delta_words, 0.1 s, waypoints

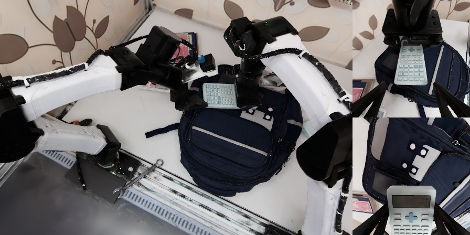R 197 552 386, 12 99 11, 1 11 -99, 78. L 70 516 381, 79 61 9, 3 11 -99, 92. Camera 706, 0 87 49, 100 0 0

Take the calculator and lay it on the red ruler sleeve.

R right 1 up 1 ccw 1 close 14 L right 17 down 9 away 1 tipaway 0 open 1
